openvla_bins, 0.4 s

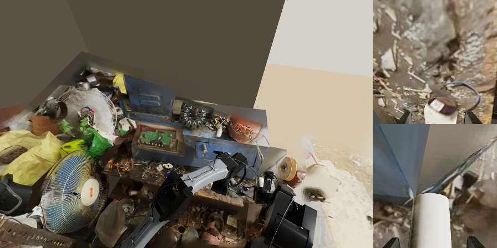R 357 301 905, 11 -16 98, 99 5 -10, 62. L 157 299 910, 0 59 81, -40 74 -54, 50. Camera 902, -3 -68 -73

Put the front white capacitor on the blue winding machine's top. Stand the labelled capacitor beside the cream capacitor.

128 128 128 128 128 128 170 128 128 128 128 128 128 138
